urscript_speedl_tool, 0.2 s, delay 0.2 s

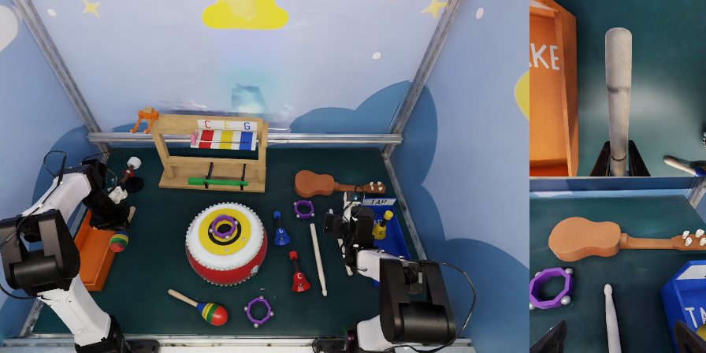R 259 812 508, 3 53 84, 100 -1 -3, 95. L -419 803 457, 15 99 1, 98 -15 13, 16. Camera 893, 1 77 64, 100 -1 0

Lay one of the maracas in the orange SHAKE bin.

speedl(in_tool([0.000, 0.000, 0.000, 0.00, 0.00, 0.00]), a=5) # right
rq_move(1) # right
speedl(in_tool([-0.032, -0.091, -0.033, -0.08, 0.15, 0.06]), a=5) # left
rq_move(255) # left
